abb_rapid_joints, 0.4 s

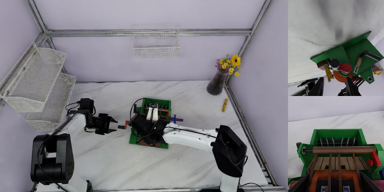R joints 58 108 80 -30 52 53, 342 -1 155, 83 -15 -53, -17 -98 0, 76. L joints 2 92 57 -37 41 -75, 327 201 101, 24 -66 -71, 88 -17 45, 37. Camera -116 60 878, 64 -2 -77, -2 -100 0
T_ROB_R: MoveAbsJ [58.4,107.6,79.7,-30.4,52.2,52.8], vmax, fine, tool0;
T_ROB_R: g_MoveTo 75.6;
T_ROB_L: MoveAbsJ [2.0,92.1,56.8,-37.3,41.2,-75.1], vmax, fine, tool0;
T_ROB_L: g_MoveTo 37.2;

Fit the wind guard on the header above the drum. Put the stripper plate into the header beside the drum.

T_ROB_R: MoveAbsJ [58.6,108.0,79.3,-29.3,53.5,52.8], vmax, fine, tool0;
T_ROB_R: g_MoveTo 89.4;
T_ROB_L: g_MoveTo 38.1;
